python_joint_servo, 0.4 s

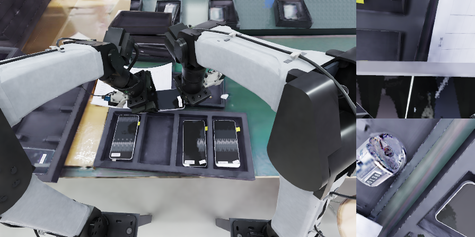R joints 32 118 99 -63 3 89, 370 -11 96, 14 3 -99, -83 -54 -13, 7. L joints -9 101 72 -45 22 -110, 366 109 99, 20 -41 -89, 98 17 14, 76. Camera 50 2 551, 48 4 -88, 4 -100 -3
right.servo_j([0.553, 2.064, 1.730, -1.102, 0.050, 1.547])
right.gripper.move(0.007)
left.servo_j([-0.153, 1.767, 1.261, -0.779, 0.378, -1.921])
left.gripper.move(0.076)

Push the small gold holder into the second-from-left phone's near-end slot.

right.servo_j([0.573, 2.064, 1.732, -1.104, 0.051, 1.548])
right.gripper.move(0.000)
left.gripper.move(0.060)
